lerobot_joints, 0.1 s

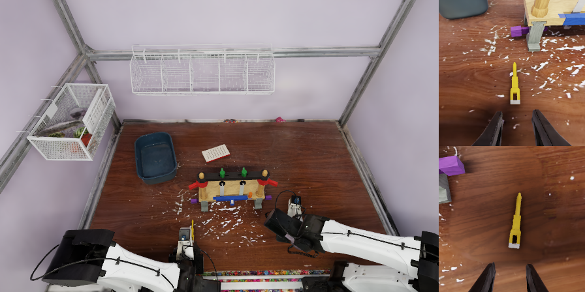R joints 56 68 34 -46 26 64, 175 -181 56, 46 -11 -88, -18 -98 3, 32. L joints -95 73 26 -50 -56 -100, 122 161 59, 81 -1 -58, -1 -100 0, 35. Camera -121 63 886, 63 -1 -78, -1 -100 0
{"right_j1.pos": 56.4, "right_j2.pos": 67.7, "right_j3.pos": 34.4, "right_j4.pos": -45.6, "right_j5.pos": 26.3, "right_j6.pos": 63.5, "right_grip.pos": 36, "left_j1.pos": -95.4, "left_j2.pos": 73.1, "left_j3.pos": 25.6, "left_j4.pos": -50.1, "left_j5.pos": -55.6, "left_j6.pos": -99.7, "left_grip.pos": 39}

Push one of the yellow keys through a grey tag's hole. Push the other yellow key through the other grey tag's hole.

{"right_j1.pos": 70.6, "right_j2.pos": 68.8, "right_j3.pos": 29.3, "right_j4.pos": -44.6, "right_j5.pos": 46.0, "right_j6.pos": 83.1, "right_grip.pos": 36, "left_j1.pos": -95.5, "left_j2.pos": 72.7, "left_j3.pos": 25.5, "left_j4.pos": -50.7, "left_j5.pos": -56.2, "left_j6.pos": -99.8, "left_grip.pos": 40}
